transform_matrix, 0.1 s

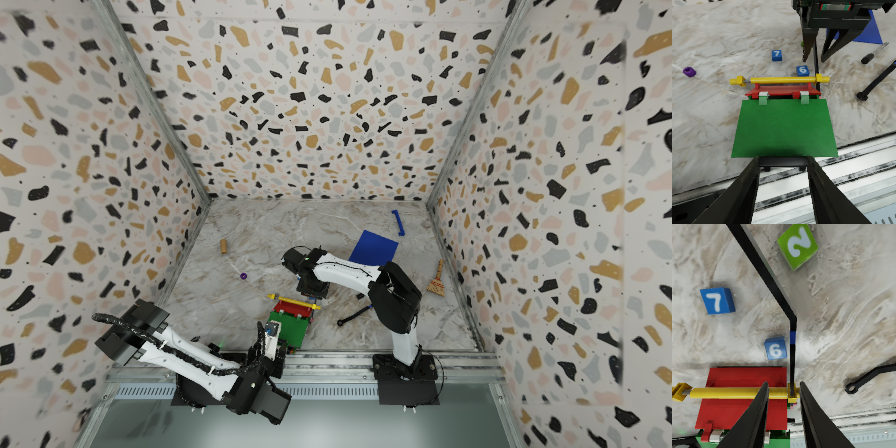R 215 -4 65, 8 2 -100, -24 -97 -4, 31. L 50 95 90, 74 -19 -64, -24 -97 0, 48. Camera -133 -52 872, 64 -3 -76, 0 -100 4
right matrix: 0.968 -0.239 0.081 0.215 -0.241 -0.970 0.020 -0.004 0.074 -0.039 -0.996 0.065; gripper: 0.031
left matrix: 0.623 -0.240 0.745 0.050 -0.152 -0.971 -0.185 0.095 0.767 0.003 -0.641 0.090; gripper: 0.048

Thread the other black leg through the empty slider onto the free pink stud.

right matrix: 0.968 -0.230 0.097 0.215 -0.227 -0.973 -0.044 -0.020 0.104 0.021 -0.994 0.080; gripper: 0.032
left matrix: 0.623 -0.239 0.745 0.050 -0.153 -0.971 -0.184 0.095 0.767 0.001 -0.641 0.090; gripper: 0.003
